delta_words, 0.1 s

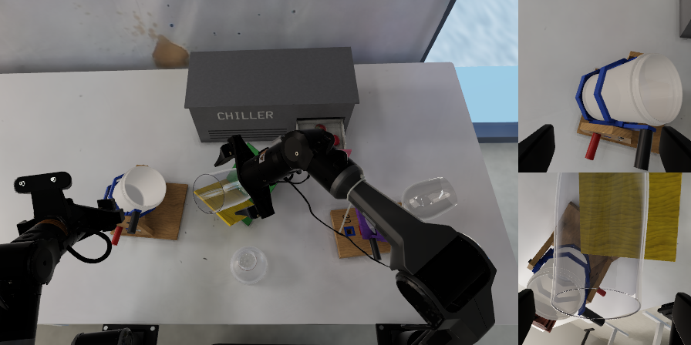R -82 653 292, -62 78 5, 39 37 -85, 99. L -338 598 229, -11 77 63, 99 4 13, 76. Camera 852, -4 90 44, 100 4 0

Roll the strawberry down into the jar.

R right 4 up 2 away 2 cw 1 open 1 L right 0 close 1
